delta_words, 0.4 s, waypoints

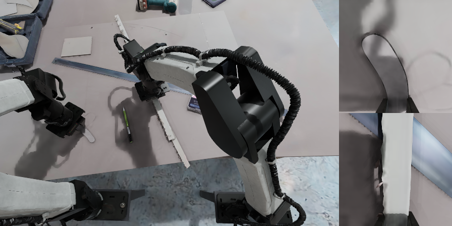R -70 545 309, -8 98 18, 91 0 40, 21. L -326 550 184, 0 100 0, 48 0 88, 20. Camera 564, -1 92 40, 100 2 0

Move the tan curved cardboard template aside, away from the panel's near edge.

R right 25 up 55 near 3 ccw 2 close 21 L right 1 up 16 near 1 ccw 1 close 20
